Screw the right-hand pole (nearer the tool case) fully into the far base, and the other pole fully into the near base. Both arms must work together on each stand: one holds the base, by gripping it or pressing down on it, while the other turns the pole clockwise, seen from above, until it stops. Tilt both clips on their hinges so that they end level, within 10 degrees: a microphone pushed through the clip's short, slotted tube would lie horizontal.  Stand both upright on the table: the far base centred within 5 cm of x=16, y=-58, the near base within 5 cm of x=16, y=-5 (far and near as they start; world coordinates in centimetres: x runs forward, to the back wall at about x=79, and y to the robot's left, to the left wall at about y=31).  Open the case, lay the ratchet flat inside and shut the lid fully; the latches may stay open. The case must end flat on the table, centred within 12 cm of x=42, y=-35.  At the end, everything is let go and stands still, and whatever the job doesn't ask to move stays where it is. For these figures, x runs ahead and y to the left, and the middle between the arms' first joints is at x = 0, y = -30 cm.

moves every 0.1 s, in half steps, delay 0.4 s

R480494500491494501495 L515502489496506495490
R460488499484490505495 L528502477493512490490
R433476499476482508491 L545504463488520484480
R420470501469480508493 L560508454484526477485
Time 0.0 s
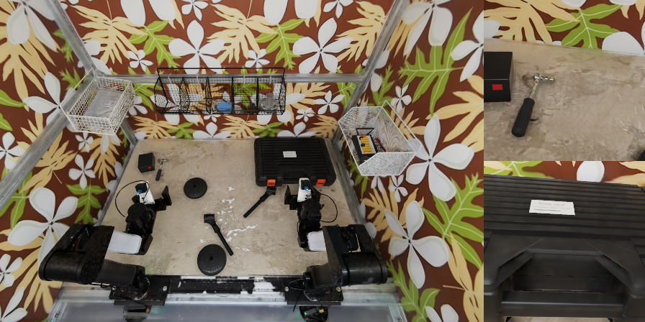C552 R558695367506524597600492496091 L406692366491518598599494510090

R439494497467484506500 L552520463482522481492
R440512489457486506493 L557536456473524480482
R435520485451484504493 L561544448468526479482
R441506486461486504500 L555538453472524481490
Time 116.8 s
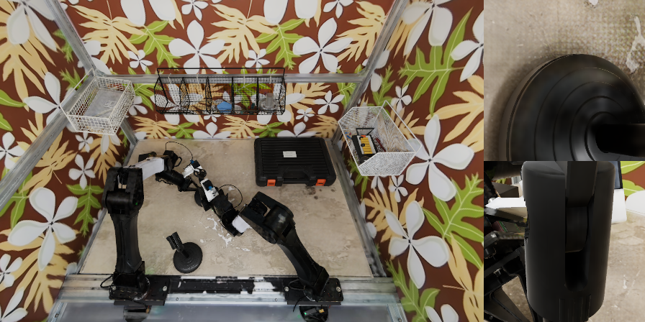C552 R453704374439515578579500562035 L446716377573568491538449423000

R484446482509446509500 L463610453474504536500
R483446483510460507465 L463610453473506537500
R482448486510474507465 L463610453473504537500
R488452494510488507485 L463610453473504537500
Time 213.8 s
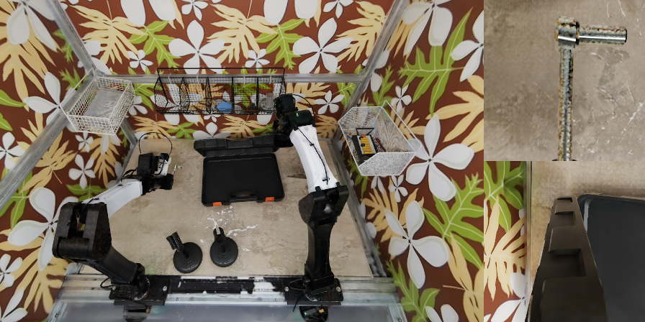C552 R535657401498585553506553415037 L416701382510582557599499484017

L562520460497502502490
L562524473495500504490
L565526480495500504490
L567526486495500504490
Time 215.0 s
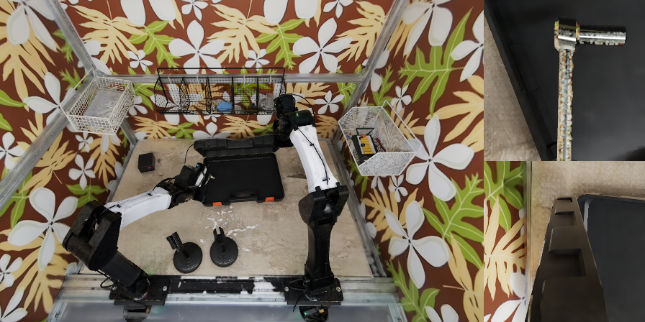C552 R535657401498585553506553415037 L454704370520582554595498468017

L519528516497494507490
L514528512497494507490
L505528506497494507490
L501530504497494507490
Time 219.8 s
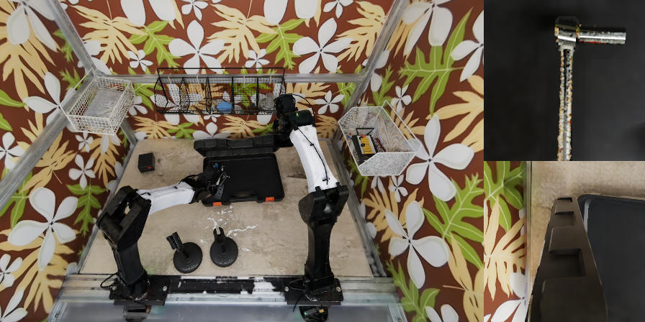C552 R535657401499585553506553415037 L469711376517583554595501469017

L504514519505500494490
L502514516505500494490
L499516513
L497518510
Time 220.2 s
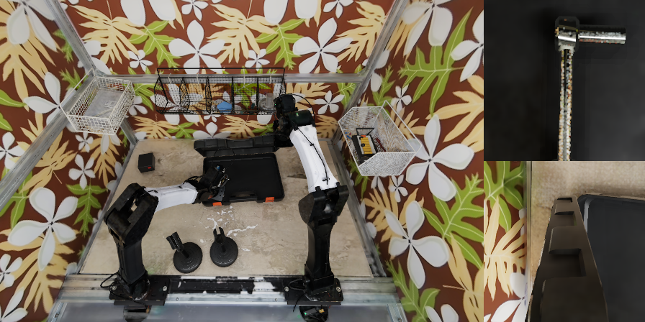C552 R535657401499585553506553415037 L469716377516584552595501469017

L494520505
L492518503
L490514500
L490514497
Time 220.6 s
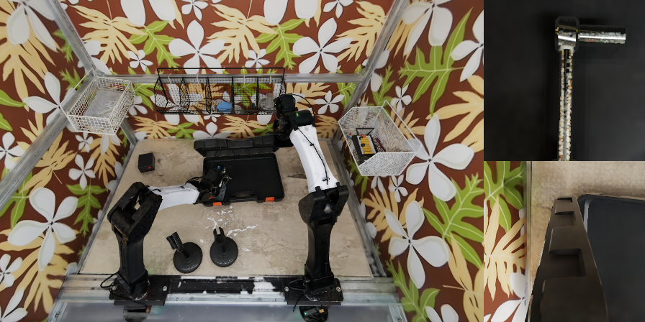C552 R535657401499585553506553415037 L471718379517582554595500469017

L490514497
L489514495498500501523
L489514495498500501523
L489514495498502501520
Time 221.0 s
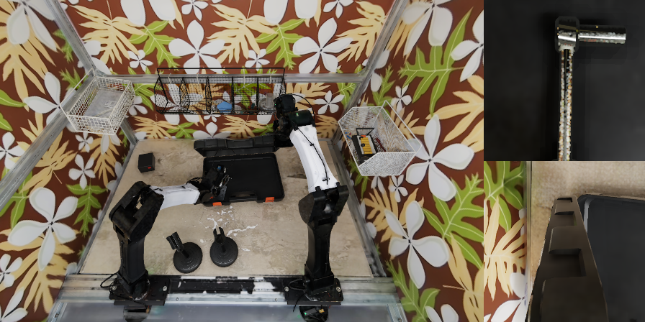C552 R535657401499585553506553415037 L471718379518582555595500469017

L486516495
L487518492
L486520491
L485510489495500504500
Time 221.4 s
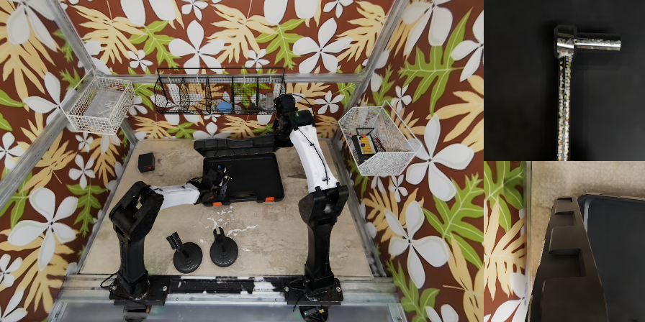C552 R535657401499585553506553415037 L471718380518581556595499469039

L485502486495500504500
L484490482495500504500
L485478479495502504500
L485468479
L486460481
L487470485
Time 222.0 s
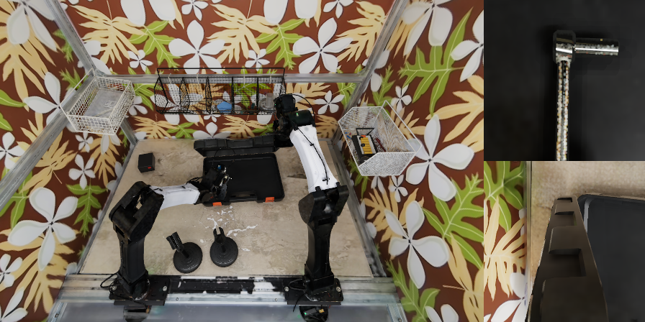C552 R535657401499585553506553415037 L472718380519581556595499469040

L488482487
L489490488
L490492490
L491490491
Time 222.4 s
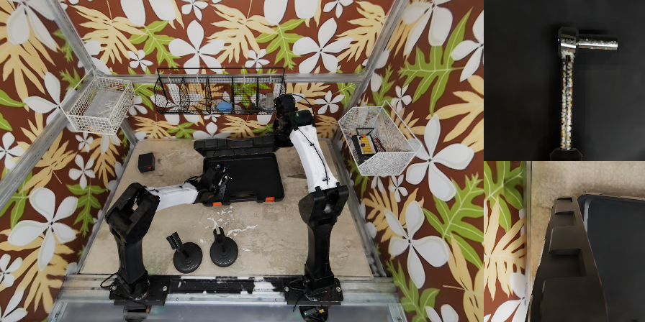C552 R535657401499585553506553415037 L471715379518581555595500470040

L494492492
L493492493
L494492495
L494492495
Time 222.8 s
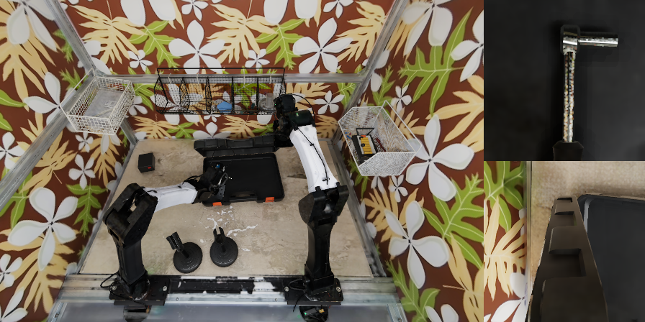C552 R535657401499585553506553415037 L470714378517582555595500470040

L494492495
L495492494
L495492494
L495494494
L495498494
L494500495
L495500494
L495500494
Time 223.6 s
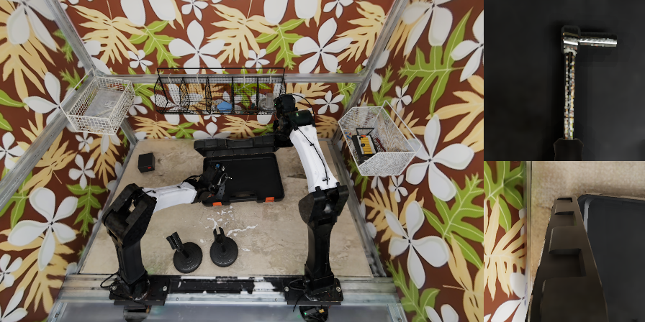C552 R535657401499585553506553415037 L470713378518582555595500470040

L495500494
L495500494
L494500495
L495500494
L495502494
L497504492
L495506494
L495506494
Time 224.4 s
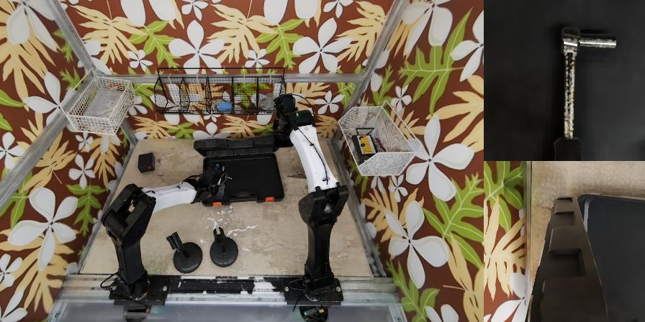C552 R535657401499585553506553415037 L470713378518582555595500470040

L490494483
L486480473
L472466458
L463458448
L449460440
L443466438495500504500
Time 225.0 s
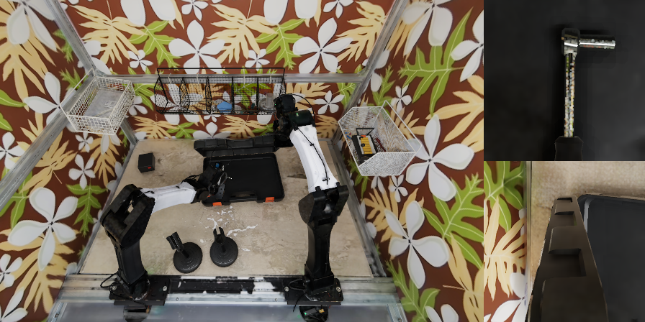C552 R535657401499585553506553415037 L469711377518582555595500470040

L450482447494500505500
L443488455492502506500
L430490462492502506500
L425492461492502506500
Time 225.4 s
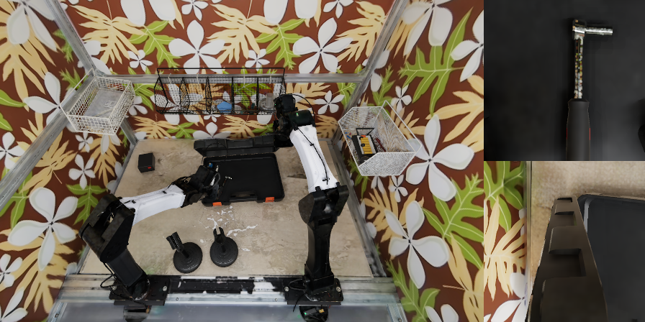C552 R535657401499585553506553415037 L464702371519580557595499470040

L421488466492504503500
L425488471492506503500
L418492473491506504500
L420490471491506504500
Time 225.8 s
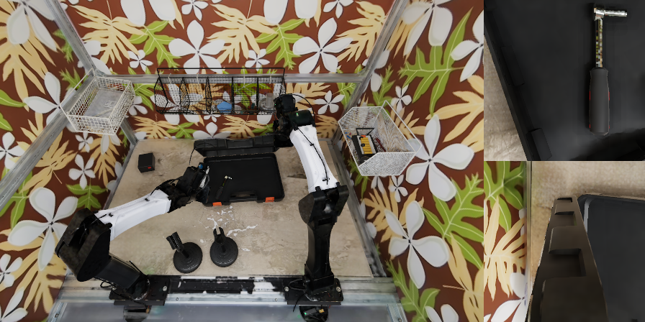C552 R535657401499585553506553415037 L455695365518580557596500471040

L423490472490508503500
L427488471490508503500
R498508487504500502490 L438480468487506499505
R496516474508500504490 L448468466485504493505
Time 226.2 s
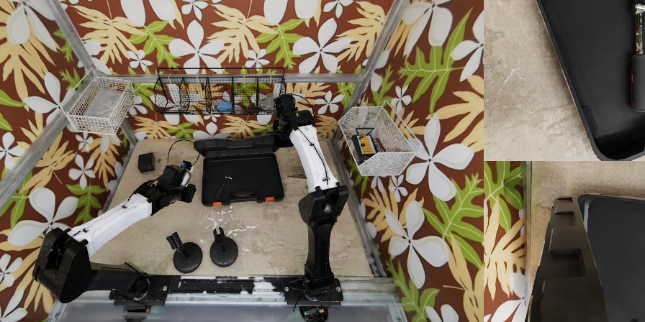C552 R535657401499585553506553415037 L442689363516579559596500473040

R498520470508500504490 L465464471487504492500
R496526461515500507490 L483444470488500484509
R496534451517500507490 L499436464486496481509
R495536449519500506490 L503440463485494479505
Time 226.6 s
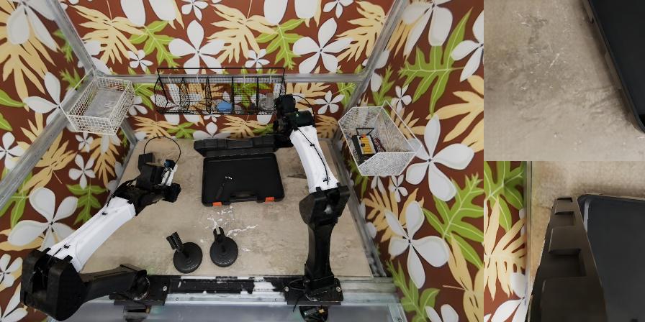C552 R535658400498584554506554416037 L428684360515581557597500476043

R495540449522500506490 L512444452482488476511
R495546452525500507490 L519452437477482472511
R496546456524500505490 L523462436476482473506
R494548460524500505490 L529468427477480472508
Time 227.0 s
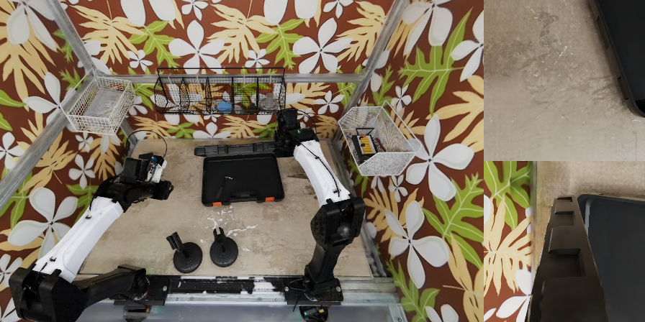C552 R535661394498578563505563422037 L424674357518581556597494478053

R492552461525498504490 L533478419477480472508
R493556463525498504490 L534486414476478473505
R493558466525498504490 L533488412477476472500
R492560469525498504490 L531494413476474473500
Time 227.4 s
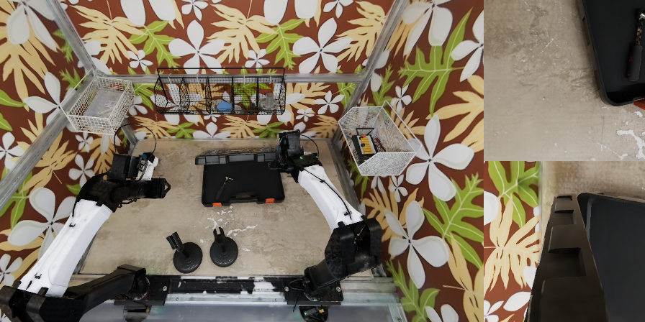C552 R536667386497568573503573432037 L425664350522582553598482487065

R492564469527498503490 L530498412476474473500
R492548481520498503490 L517504438480478482500
R493550483520498503490 L515512439478476484500
R492556481522498504490 L518520436477474485500
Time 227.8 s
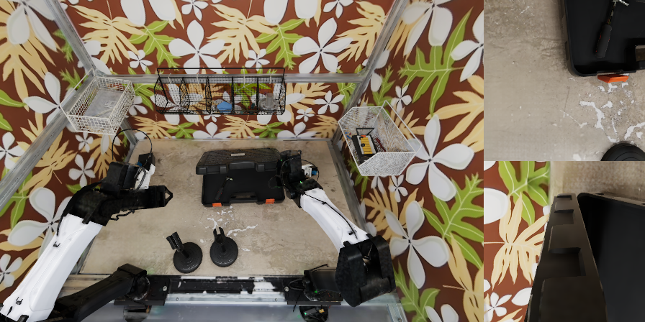C552 R537674379497557582503582443037 L430660336528582549595469496071

R491568477527498503490 L526520420474474482500
R491552487520498503490 L511520443479476488500
R492556489520498503490 L507524448479470488500
R491566487524498502490 L509528444476466488500
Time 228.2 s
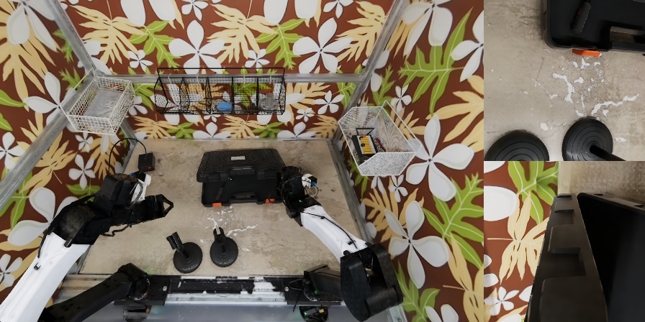C552 R537680374496547588502589454037 L435657325535581547591458506071

R492570486525498504490 L518532440476472488500
R491568487525498504490 L512530442476468488500
R492568486522498504490 L509530447479462488500
R492554486512496503490 L502528469484466495500
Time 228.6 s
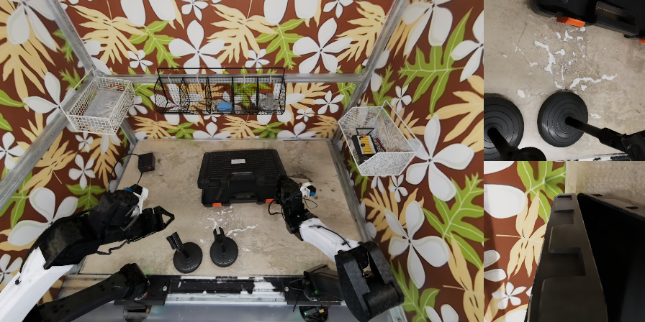C552 R537686371496536593502593464037 L439657313541580544585449514071

R495536489504496502490 L493522493490468500500
R493526490 L485516516496470505500
R495532489 L489516513499482506500
R493536487496496501490 L493516507499490508500
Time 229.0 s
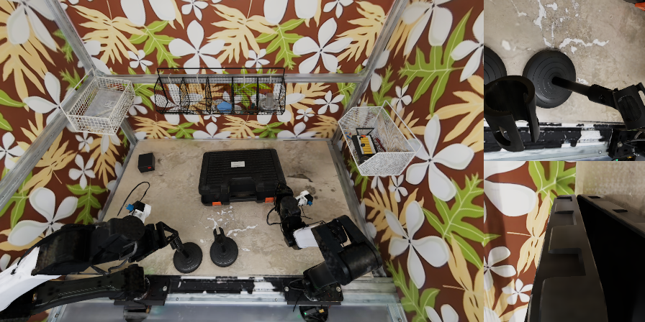C552 R537695369496522597501598478037 L444659300547581536580444522071

R494540485494496502490 L495516506499494508500
R494544485494496502514 L496516505499496508500
R494548482491496501509 L495516504500498510500
R494548482491496501518 L497516502500498510500
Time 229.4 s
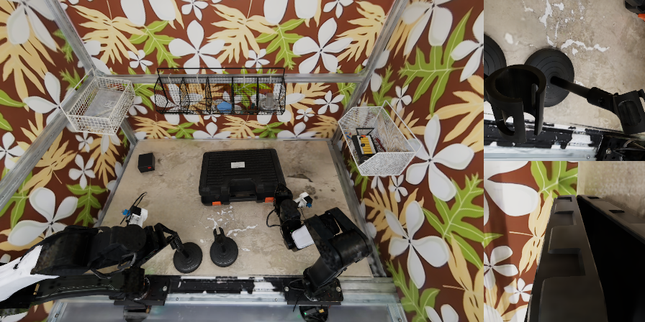C552 R537696369497520598501598480037 L443660300545580539575442532071

R494528485497496502509 L497516502500498510500
R493508490504496502506 L495516504499496508500
R493502490507496503500 L496516505499498508500
R494498492507496503500 L496516505500498510500
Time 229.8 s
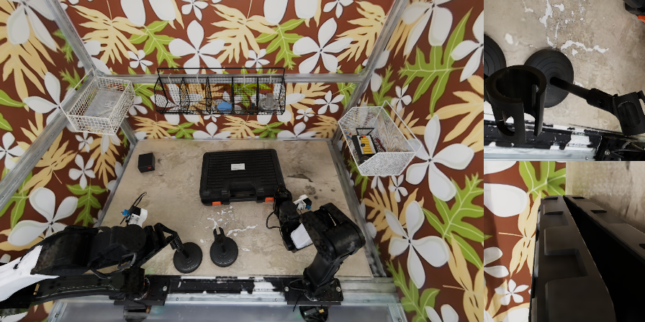C552 R537701368497524597501597476048 L443660301545580539575442533071

R493496493508496504500 L497516502500498510500
R493494487508496504500 L498516501500500510500
R494494485508496504500 L497516502500498510500
R494496477510496503500 L497516502500498510500
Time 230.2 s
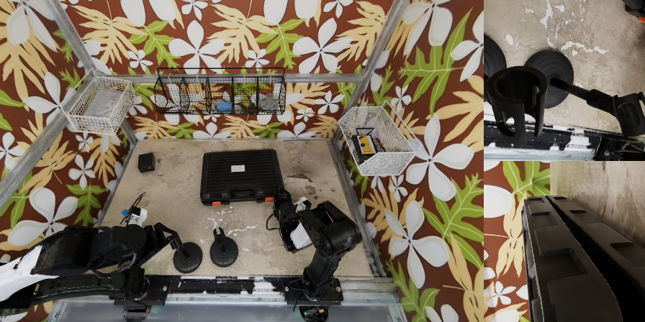C552 R537704367497527596502596473055 L442660301545580539574442534071

R494494475510496503500 L497516502500500510500
R496492474511496505500 L498516501500500510500
R497490475511498505500 L498516501499500508500
R497486475510498503500 L498516501500500510500
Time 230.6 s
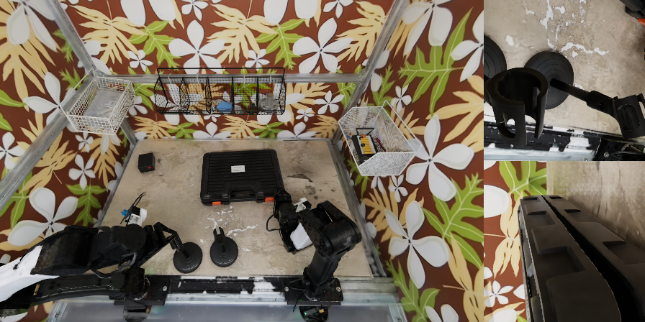C552 R537705366497528596502596472055 L442660301544580540574442534071

R497488472504500502500 L498516501500500510500
R502490472498500501500 L498516501500500510500
R505492472493500500500 L497516502500498510500
R506506471486500498500 L497516502500498510500
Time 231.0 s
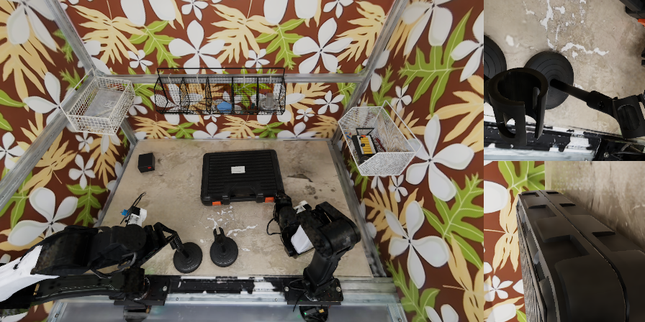C552 R536705363495527596501596473055 L442660301544580540574442534071

R505526472484498495500 L497516502499498508500
R505536472478498494500 L500516503499500508500
R505540472477498492500 L500516503499500508500
R501528474481498494500 L500514500500500507500
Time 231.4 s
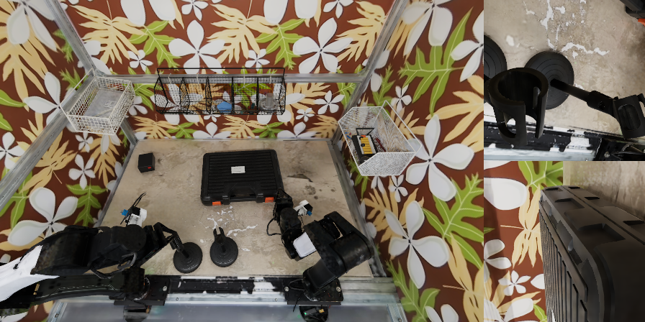C552 R536698361495523597498597477055 L442660301544580540574442534071

R499526481486498495500 L500514500500500507500
R498534487486498495500 L500512503500500507500
R499530491489498495500 L500512503500500507500
R498522494495498496500 L500512503499500506500
